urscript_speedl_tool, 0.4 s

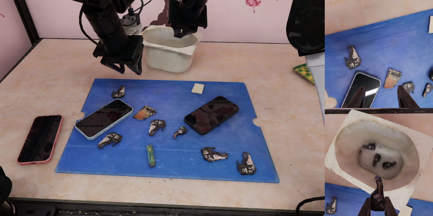R 50 289 644, -19 83 52, 98 17 8, 17. L -84 324 501, 20 93 30, 95 -10 -31, 41. Camera 445, 0 68 74, 100 0 0

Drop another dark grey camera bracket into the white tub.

speedl(in_tool([0.044, 0.024, 0.087, 0.07, 0.16, -0.06]), a=5) # right
rq_move(255) # right
speedl(in_tool([-0.079, 0.111, 0.042, 0.00, -0.30, 0.34]), a=5) # left
rq_move(139) # left
